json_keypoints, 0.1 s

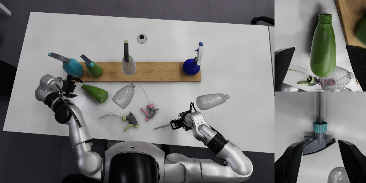R 158 -218 73, -1 4 -100, 96 30 0, 45. L 308 279 89, 8 -28 -96, 89 -41 20, 64. Camera 140 -20 859, 20 2 -98, 1 -100 -2
{"right": {"points": [159.5, -223.3, 192.9, 127.2, -227.9, 73.0, 189.1, -208.8, 73.1]}, "left": {"points": [298.2, 312.8, 204.1, 345.5, 261.7, 97.6, 270.3, 296.3, 81.1]}}

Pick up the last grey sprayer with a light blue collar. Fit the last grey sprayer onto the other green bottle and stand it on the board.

{"right": {"points": [159.5, -223.4, 192.8, 127.3, -228.0, 72.8, 189.0, -208.9, 72.9]}, "left": {"points": [302.4, 303.9, 206.5, 347.7, 248.4, 101.3, 272.9, 284.7, 84.2]}}
